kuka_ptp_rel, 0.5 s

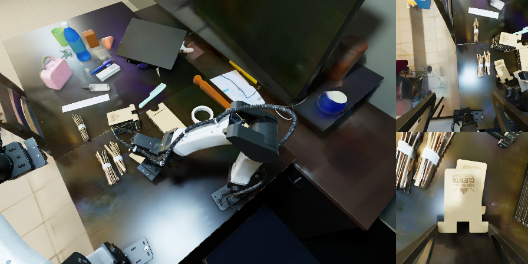R joints 47 87 46 -24 10 21, 246 -9 42, 41 17 -90, 41 -91 1, 88. L joints 14 77 98 -84 6 10, 273 278 303, 47 0 -89, 3 -100 2, 94. Camera -111 23 767, 45 -29 -85, -53 -85 1

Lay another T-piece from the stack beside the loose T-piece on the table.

R: PTP_REL {A1 0.33, A2 2.91, A3 -2.12, A4 4.43, A5 0.51, A6 0.93}
R: GRIP(76.7)
